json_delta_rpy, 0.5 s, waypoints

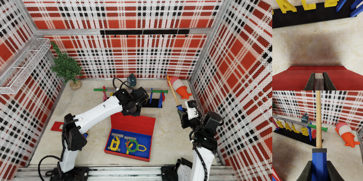R 263 -316 250, 88 32 -34, 34 -94 1, 24. L 295 -48 190, 35 -8 -93, -20 -98 1, 14. Camera -124 -61 882, 65 -1 -76, -1 -100 0

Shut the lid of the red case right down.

{"right": {"position": {"x": 0.0, "y": 0.0, "z": 0.1}, "rotation": {"roll": -0.4, "pitch": -0.3, "yaw": 0.4}, "grip": 0.00}, "left": {"position": {"x": -49.9, "y": 10.4, "z": 10.0}, "rotation": {"roll": 0.2, "pitch": 0.0, "yaw": 0.1}, "grip": 0.12}}
